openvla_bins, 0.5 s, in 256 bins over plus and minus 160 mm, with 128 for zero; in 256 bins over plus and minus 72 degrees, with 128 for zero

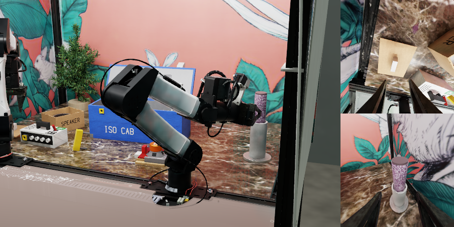R 244 -7 1283, 71 -1 71, 69 20 -69, 70. L -605 -15 1592, 1 98 22, 100 -2 6, 47. Camera 518, 0 -96 -27

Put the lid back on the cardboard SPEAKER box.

128 128 128 128 128 128 192 124 139 129 128 132 129 128
